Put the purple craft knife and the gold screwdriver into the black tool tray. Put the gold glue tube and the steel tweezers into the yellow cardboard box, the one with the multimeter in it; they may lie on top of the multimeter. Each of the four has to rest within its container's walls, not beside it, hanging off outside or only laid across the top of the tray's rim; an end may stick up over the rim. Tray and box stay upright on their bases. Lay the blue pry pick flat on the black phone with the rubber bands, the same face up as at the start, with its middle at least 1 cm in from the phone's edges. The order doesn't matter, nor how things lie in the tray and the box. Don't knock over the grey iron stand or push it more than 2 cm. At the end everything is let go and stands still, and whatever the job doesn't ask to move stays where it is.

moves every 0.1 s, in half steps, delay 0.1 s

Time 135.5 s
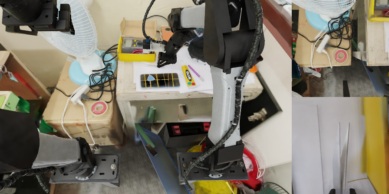C559 R519634372458591504508500600013 L445565337500589545600500500094

R498548490489498500500
R498548490489498500500
R501548491489498500500
R501548491489498500495
R499546492489498500495
R499546492491498499500
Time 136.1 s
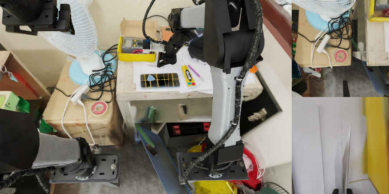C559 R519634372458591503508500600007 L445565337500589545600500500094

R501546491491498499500
R501544491491498499500
R501542493491498499500
R502480495497500497500
R503420497502500495500
R496392495505500496500
R487372495508500499500
R487420490
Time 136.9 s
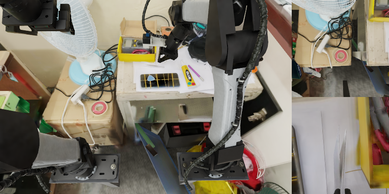C559 R519621373459591507508496600007 L445565337500589545600500500094

R489480485
R497530486488502498500
R498548490486502497500
R497546493488502498500
R498544494488502498500
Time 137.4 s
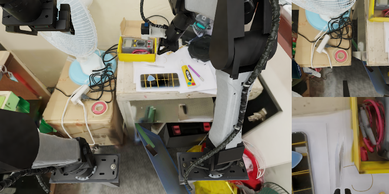C559 R518616372459591508508495600007 L445565337500589545600500500094

R496542495490502497500
R497538497491500499500
R497538497491500499500
R495538498491500499500
R495538498491500499500
R497538497491500499500
R495536498491500499500
R495536498491500499500
R497536497491500499500
R495536498491500499500
R495536498491500499500
R495536498491500499500
R495536498493500499500
R495534498493500499500
R495530498493500499500
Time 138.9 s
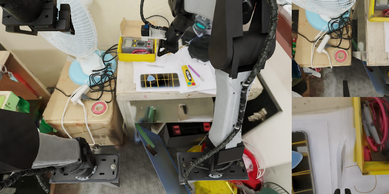C559 R518619372460591506508497600007 L445565337500589545600500500094

R496524500
R497522499
R497522499
R497520499
R497520499
R497520499
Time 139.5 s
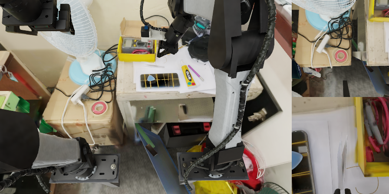C559 R518619371460591505508498600007 L445565337500589545600500500094

R497518499
R496512502
R498504501
hold
hold
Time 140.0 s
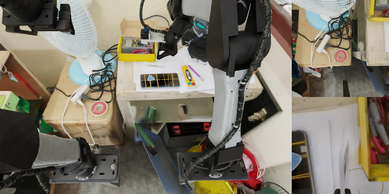C559 R518621371460592503508500600007 L445565337500589545600500500094

hold
R503512518507502501513
R507524534514504503513
R511540528512504504508
R513548516507504501500
R511544506500504500500
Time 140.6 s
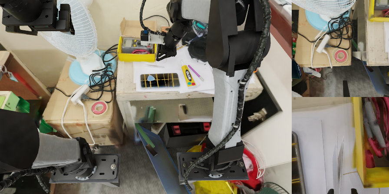C559 R518626373459591507508496600020 L445565337500589545600500500094

R512536502
R512528502498504501500
R511526500496504500500
R512526502496504500500
R511528500493502499500
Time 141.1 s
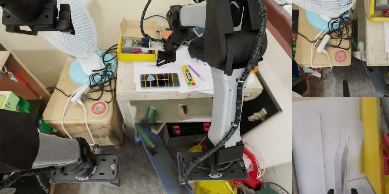C559 R518633372460591505509498600020 L445565337500589545600500500094

R512530497493502499500
R511532495491502499500
R510532494491502499500
R511544489488500498500
R511540489488500498500
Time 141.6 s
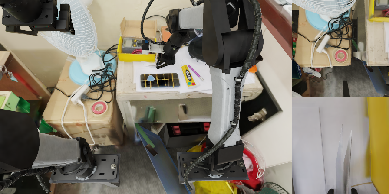C559 R518635372459591503509501600020 L445565337500589545600500500094

R508538488490498496500
R507530491492498497500
R508522494496500495500
R510522494
R510522494
R510522494
R510522494
R510524494
R510524494
R510524494
R510524494
R510524494
R510522494
R510522494
R510524494
R510522494
R510526492494500496495
R508530493492500497495
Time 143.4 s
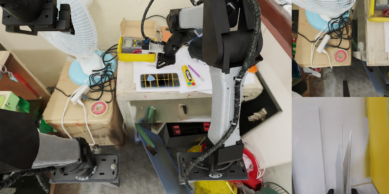C559 R518635372459591503509501600019 L445565337500589545600500500094

R507530491492500497492
R508532488492500497494
R508530488492500497495
R508530488492500497500
R508530488492500497500
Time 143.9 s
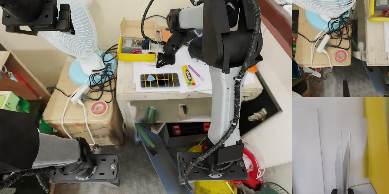C559 R518635372459591503509501600012 L445565337500589545600500500094

R508530488492500497500
R508530488492500497505
R508530488492500497500
R508528488492500497500
R508528488492500497500
R508528488492500497500
R508528488492500497500
R508528488492500497500
R508528488492500497500
R508528488492500497500
R508528488492500497500
R508528488492500497500
R504516494495500498500
R502502499498500501500
R499448498503500501500
R497394499507500501500
R490372497507500501500
R481356497512500504500
R482386494512500504500
R488426492508500503500
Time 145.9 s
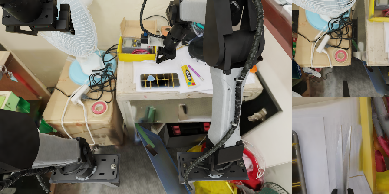C559 R517625372459591503509501600012 L445565337500589545600500500094

R495466498503500503500
R497486503501502502500
R497486503
R497484503
R496478506
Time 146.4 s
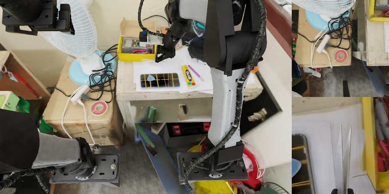C559 R517625371460592501509503600012 L445565337500589545600500500094

R496476506505500502500
R496476506505500502500
R496474506505500502500
R496474506505500502500
R496474506506500504500
R496474506506500504500
R495474504506500504500
R495476504
R495476504
R495474504
R483446501516500502500
R471418497527500502500
R452422515526496500500
R440422544524492501500
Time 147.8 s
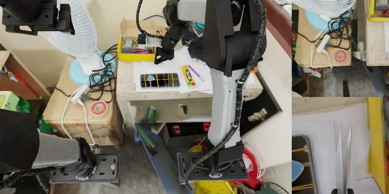C559 R514624368462592502508501600012 L445565337500589545600500500094

R437426578516490502500
R442442586503488503500
R455470564496488502500
R465486536494488500500
R476506505496488500500
